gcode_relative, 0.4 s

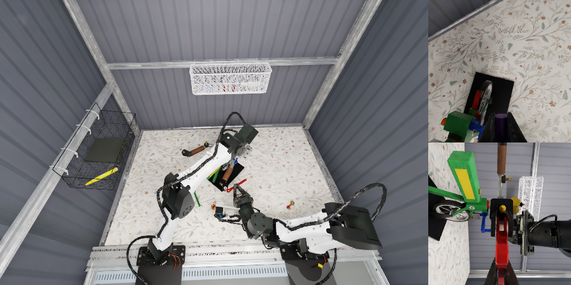R 207 -20 212, 97 25 2, -3 3 100, 7. L 387 -57 221, 55 -22 -80, -49 -87 -10, 14. Camera -118 74 898, 64 -1 -77, -3 -100 -1

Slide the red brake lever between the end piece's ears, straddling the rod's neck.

T1 G91 G1 X0.0 Y0.0 Z0.0 A0.0 B0.0 C0.0 S0.0
T2 G91 G1 X-0.8 Y-0.2 Z-0.2 A0.2 B0.1 C0.4 S11.6
